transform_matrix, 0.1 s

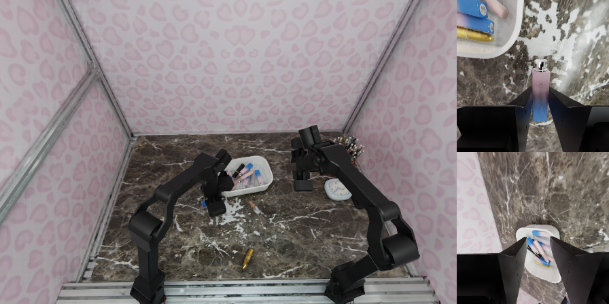R 384 -194 193, 48 14 -86, -87 1 -49, 31. L 307 117 82, 0 1 -100, -95 -31 0, 16. Camera -112 56 884, 64 -1 -77, -2 -100 0
right matrix: 0.061 -0.874 0.482 0.384 -0.990 0.009 0.141 -0.194 -0.128 -0.486 -0.865 0.193; gripper: 0.031
left matrix: 0.308 -0.951 0.000 0.307 -0.951 -0.308 0.011 0.117 -0.010 -0.003 -1.000 0.082; gripper: 0.016

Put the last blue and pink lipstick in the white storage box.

left matrix: 0.333 -0.943 0.027 0.320 -0.943 -0.333 -0.008 0.104 0.016 -0.022 -1.000 0.086; gripper: 0.000
